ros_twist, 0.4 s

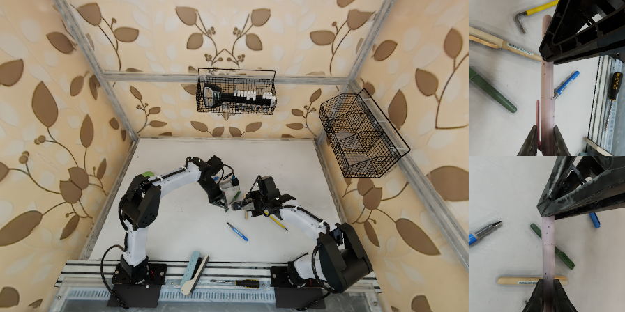R 264 -100 95, 30 60 -74, 87 15 48, 10. L 256 -17 95, -34 -52 -78, -84 -20 50, 17. Camera -122 -59 902, 63 0 -77, 2 -100 1

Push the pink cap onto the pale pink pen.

right_twist: {linear: {x: 0.001, y: 0.000, z: -0.001}, angular: {x: 0.00, y: 0.00, z: -0.01}}
right_gripper: {position: 0.000}
left_twist: {linear: {x: -0.002, y: 0.001, z: -0.001}, angular: {x: 0.00, y: 0.01, z: -0.01}}
left_gripper: {position: 0.000}
